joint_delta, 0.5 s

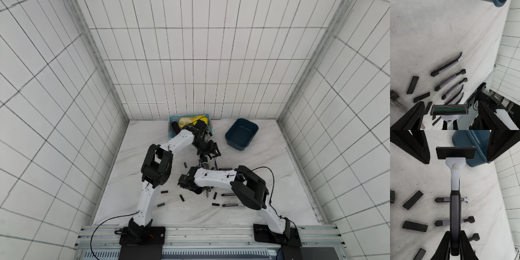R joints 70 129 94 -81 54 70, 271 -55 79, 61 -59 -54, -12 -73 67, 12. L joints -31 128 107 -52 42 -26, 363 -45 110, -17 -69 -71, -13 -70 71, 62. Camera -118 61 892, 65 0 -76, 0 -100 -1

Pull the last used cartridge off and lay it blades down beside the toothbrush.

R500500500500500502488 L500501503497497502438
